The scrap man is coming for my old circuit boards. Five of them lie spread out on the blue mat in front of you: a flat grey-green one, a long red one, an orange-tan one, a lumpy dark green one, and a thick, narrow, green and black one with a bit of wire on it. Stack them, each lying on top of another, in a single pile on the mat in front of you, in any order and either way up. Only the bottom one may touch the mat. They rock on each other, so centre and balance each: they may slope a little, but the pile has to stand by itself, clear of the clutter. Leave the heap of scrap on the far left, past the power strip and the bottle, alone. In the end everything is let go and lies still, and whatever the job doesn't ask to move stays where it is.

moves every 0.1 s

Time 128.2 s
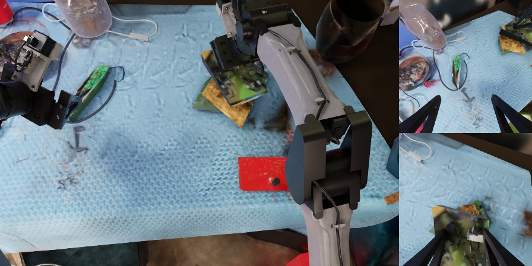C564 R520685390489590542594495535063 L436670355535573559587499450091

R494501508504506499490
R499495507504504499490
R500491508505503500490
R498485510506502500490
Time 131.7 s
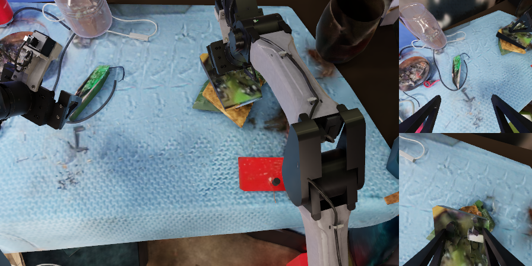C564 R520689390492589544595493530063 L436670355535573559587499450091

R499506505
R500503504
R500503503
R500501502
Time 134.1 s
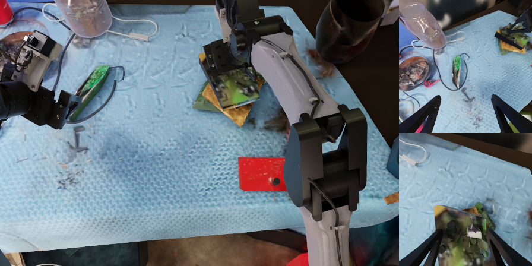C564 R520689391491588546595494530078 L436670355535573559587499450091

R500504501
R500503501
hold
hold
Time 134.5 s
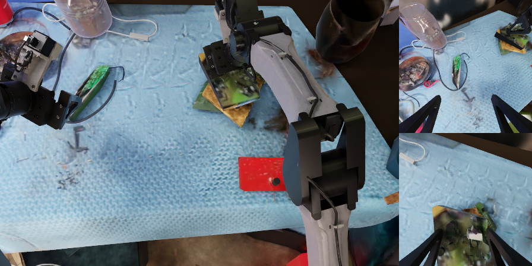C564 R520690391491589546595494530078 L436670355535573559587499450091

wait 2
R500489498
R501479495
R503469491
R504463486
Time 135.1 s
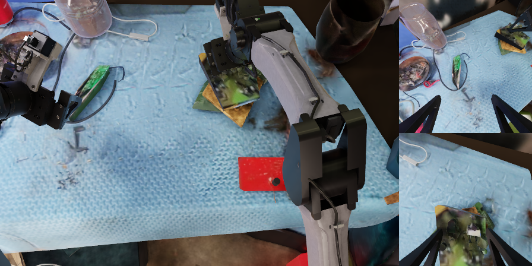C564 R520687391491589545595494530078 L436670355535573559587499450091

R511466474502508500490
R518465464505515501490
R527466448508524502481
R533466447514531502486
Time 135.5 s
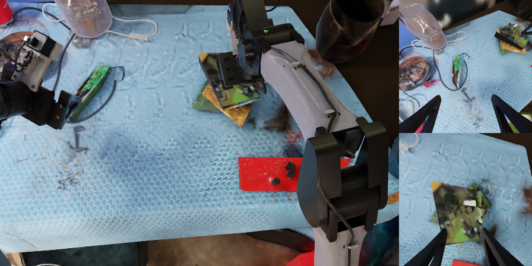C564 R525686379496591540597494523061 L436670355535573559587499450091

R535473449516536501489
R532480453518537501500
R530488455518539501500
R531494454518540501500
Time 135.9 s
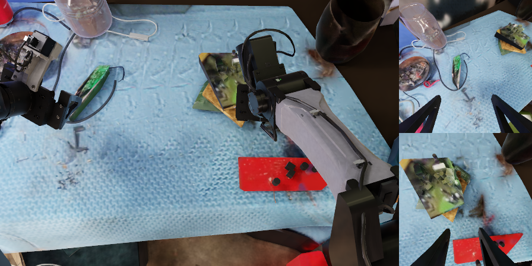C564 R536685357514588545599491487051 L436670355535573559587499450091

R534496451518541501500
R536497449518541501500
R535497453518539500500
R532498459517537500500
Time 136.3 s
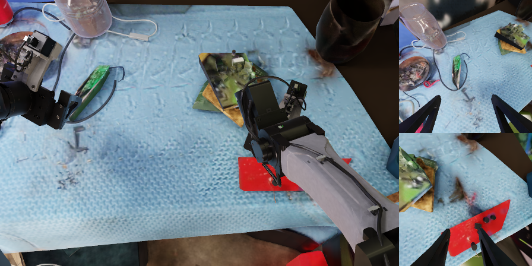C564 R545689340531584544588493453051 L436670355535573559587499450091

R527504470515529500500
R524511475512521499500
R519512485510514499500
R513510496510509499500
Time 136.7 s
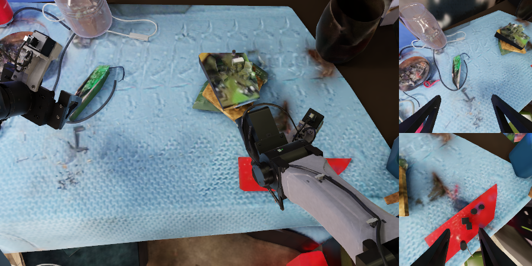C564 R551695332539582541578494438051 L436670355535573559587499450091

R508501503510506499500
R506497503509504498500
R506496500507504498500
R508497498505504497500
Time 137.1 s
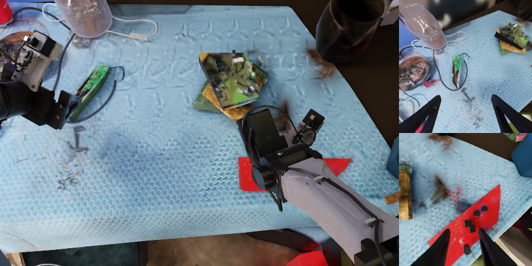C564 R550695333538581544577498437051 L436670355535573559587499450091

R509497497504504497500
R508497496504504497500
R507497497504503497500
R504495498503502498500
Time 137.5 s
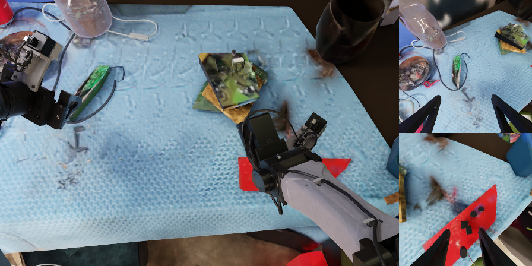C564 R552696332542579544575497434051 L436670355535573559587499450091

R502494500503501500500
R500494501
R500497501
hold
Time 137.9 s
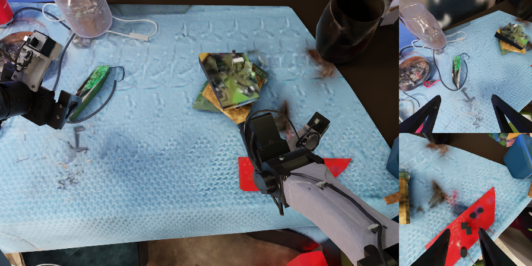C564 R553694333542578546575499434051 L436670355535573559587499450091

hold
R499502499
hold
R499508498500500499500
R499514496501501498500
R499518497
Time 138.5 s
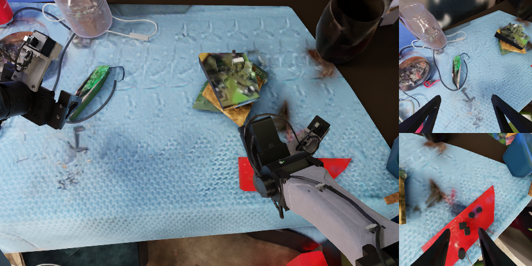C564 R553696332543578546574499433051 L436670355535573559587499450091

R498519500
R497520503
R497522502
R497522502
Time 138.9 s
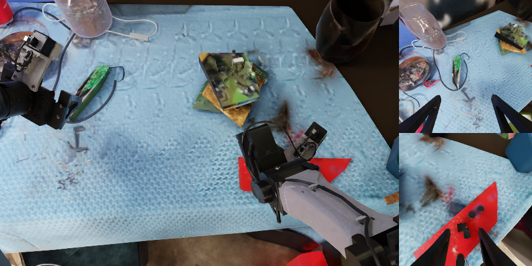C564 R553701331544577547574499433051 L436670355535573559587499450091

R497521502
R497515502
R497510501
R497507501
